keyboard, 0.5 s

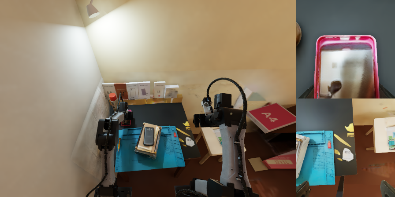R 291 576 371, -2 88 48, 100 0 3, 93. L -197 884 625, -3 83 55, 100 0 5, 78. Camera 899, -1 73 69, 100 1 0

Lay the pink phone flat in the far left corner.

L> w1 x41
